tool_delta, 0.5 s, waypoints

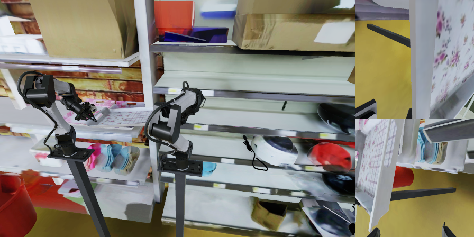R -44 471 806, -66 61 45, 69 73 3, 56. L -497 526 876, 74 67 -10, 67 -74 4, 3. Camera 855, 0 50 86, 100 0 0

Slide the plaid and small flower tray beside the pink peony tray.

R498515497491497502501 L531464455488515526497
